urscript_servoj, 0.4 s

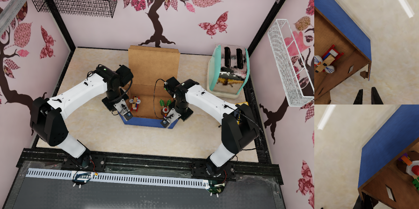R joints 38 93 70 -67 0 -97, 220 -133 97, 0 -1 -100, 70 72 -1, 2. L joints -33 89 76 -76 -2 103, 229 159 143, 3 2 -100, -69 73 -1, 11. Camera -184 -35 915, 50 1 -87, 6 -100 2
servoj([0.6627, 1.6197, 1.2142, -1.1689, 0.0068, -1.6996]) # right
rq_move(248) # right
servoj([-0.5686, 1.5619, 1.3347, -1.3310, -0.0293, 1.7957]) # left
rq_move(223) # left

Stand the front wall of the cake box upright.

servoj([0.6627, 1.6200, 1.2146, -1.1642, -0.0020, -1.6955]) # right
rq_move(255) # right
servoj([-0.5714, 1.5497, 1.3385, -1.3430, -0.0309, 1.7914]) # left
rq_move(225) # left
